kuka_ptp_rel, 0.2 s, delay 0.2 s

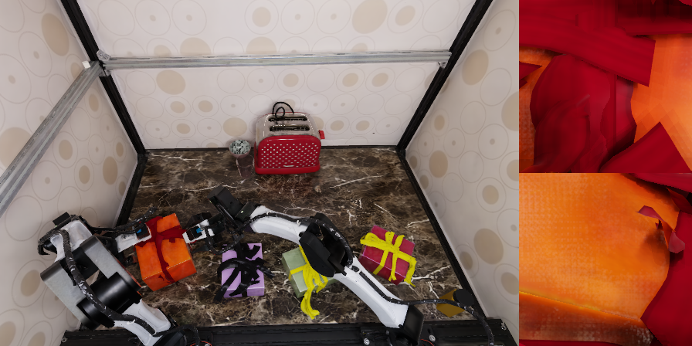R joints 54 151 125 -14 -44 -58, 285 290 63, -24 85 -47, 79 45 41, 71. L joints 47 95 63 -59 27 115, 245 457 83, 33 -31 -89, -89 -42 -18, 70. Camera -121 77 877, 64 -2 -77, -3 -100 0

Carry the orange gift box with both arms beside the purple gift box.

R: PTP_REL {A1 0.17, A2 -0.31, A3 -0.70, A4 0.84, A5 0.07, A6 0.31}
R: GRIP(69.6)
L: PTP_REL {A1 0.07, A2 0.03, A3 -0.13, A4 -0.02, A5 -0.09, A6 0.16}
L: GRIP(69.6)
